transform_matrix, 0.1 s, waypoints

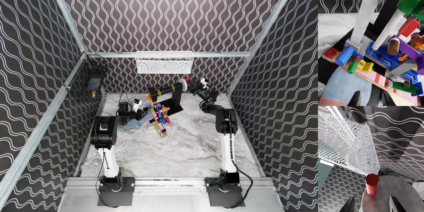R 621 -166 246, 60 72 35, 34 16 -93, 44. L 462 172 93, 51 -76 -41, -64 -65 41, 28. Camera -125 62 900, 63 0 -78, 0 -100 0
right matrix: 0.722 0.342 0.601 0.621 -0.675 0.164 0.719 -0.166 0.148 -0.925 0.350 0.246; gripper: 0.044
left matrix: 0.578 -0.636 0.512 0.462 -0.049 -0.653 -0.756 0.172 0.815 0.412 -0.408 0.093; gripper: 0.028

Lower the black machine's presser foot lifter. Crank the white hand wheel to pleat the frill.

right matrix: 0.720 0.347 0.601 0.621 -0.677 0.165 0.717 -0.166 0.150 -0.923 0.353 0.247
left matrix: 0.713 -0.478 0.513 0.467 0.240 -0.522 -0.819 0.169 0.659 0.706 -0.257 0.135
